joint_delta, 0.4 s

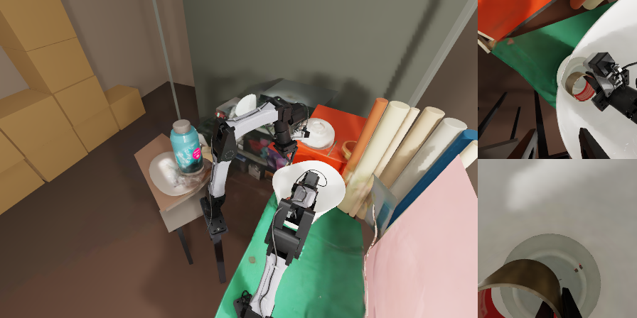R joints 40 120 90 -36 0 -2, 370 92 47, 29 26 -92, 67 -74 0, 9. L joints 8 102 110 -88 17 6, 354 234 238, 20 -25 -95, -1 -97 26, 44. Camera -91 -337 888, 26 68 -69, 93 -36 0

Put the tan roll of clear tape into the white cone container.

R499500500503500500491 L500500500500500500501
